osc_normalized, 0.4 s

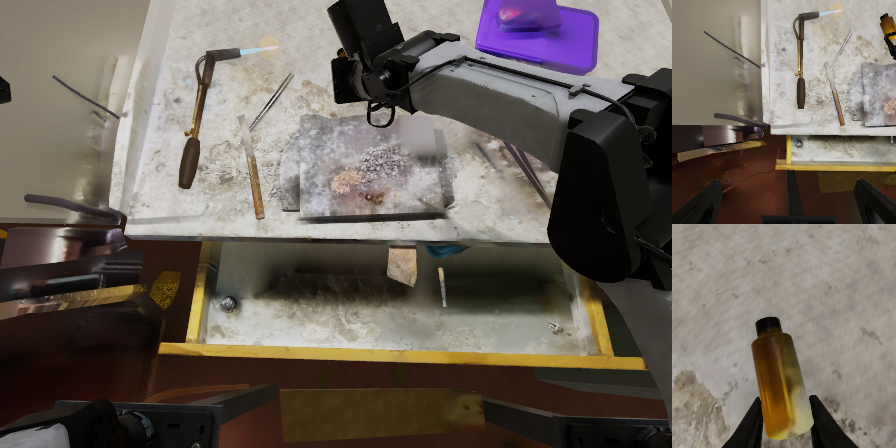R 558 40 21, 67 16 -72, 19 -98 -5, 34. L 269 354 315, 46 0 -89, 1 -100 1, 95. Camera 94 54 514, 36 3 -93, 3 -100 -2

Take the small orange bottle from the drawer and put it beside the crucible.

[0.001, 0.000, -0.001, 0.000, 0.000, 0.000, 0.37, 0.000, 0.000, 0.000, 0.000, 0.000, 0.000, -1.00]
